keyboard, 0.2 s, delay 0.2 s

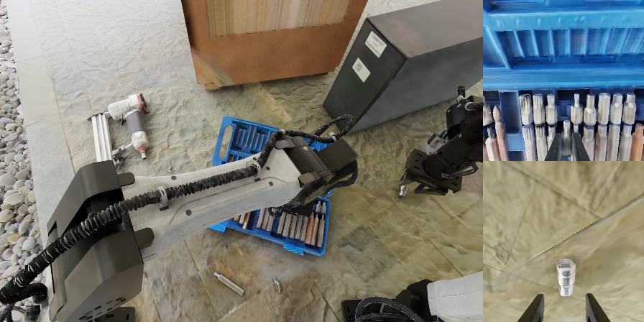R 426 524 229, -1 100 -2, 86 -1 -52, 36. L 104 511 185, 7 98 21, 95 -1 -31, 10. Camera 566, 1 87 49, 100 -1 0

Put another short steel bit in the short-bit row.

R> x1 L> x10
